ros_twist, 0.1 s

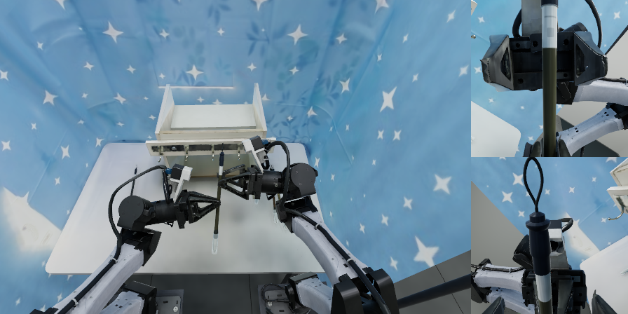R 220 -15 366, 4 99 12, 78 5 -63, 65. L 183 7 318, 6 -99 13, -80 3 59, 11. Camera -120 -27 849, 65 -4 -76, -5 -100 1

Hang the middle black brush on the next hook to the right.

right_twist: {linear: {x: 0.000, y: 0.000, z: 0.000}, angular: {x: -0.02, y: 0.02, z: -0.01}}
right_gripper: {position: 0.067}
left_twist: {linear: {x: -0.003, y: 0.001, z: -0.002}, angular: {x: 0.00, y: 0.00, z: 0.00}}
left_gripper: {position: 0.000}
